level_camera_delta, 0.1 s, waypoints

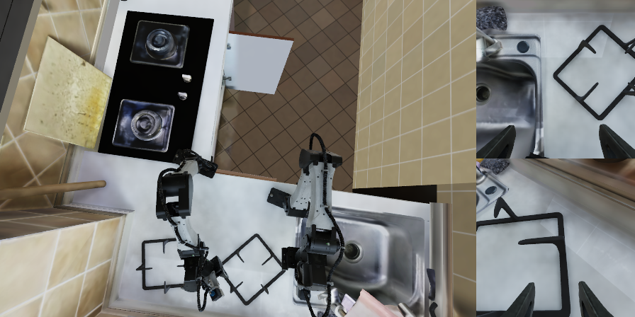R -65 986 -334, 55 60 -59, -78 12 -61, 44. L 204 856 -245, -6 87 -49, -99 0 12, 83. Camera 1070, 0 99 15, 100 0 0

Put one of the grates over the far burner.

R506478480483499501499 L500500500499500500501
